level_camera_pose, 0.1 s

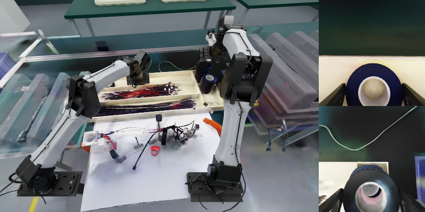R 264 458 655, -6 84 54, 99 1 10, 84. L -125 596 624, -6 85 52, 99 0 11, 83. Camera 626, 0 81 59, 100 0 0
R566615414494584554599501510084 L469649406494585552599500511083

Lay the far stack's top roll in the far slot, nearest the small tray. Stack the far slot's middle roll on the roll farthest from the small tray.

R566614413494584554599501510069 L469649406494585552599500511069
